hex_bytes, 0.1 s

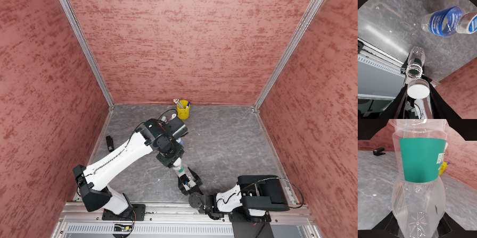R 40 780 284, -43 18 88, 82 -33 47, 58. L -2 623 280, 30 95 2, 67 -23 70, 39. Camera 875, 1 77 64, 100 -2 0

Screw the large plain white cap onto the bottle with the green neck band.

7F081A7F37FF7F27E9D1980280281980180A7F6FFF
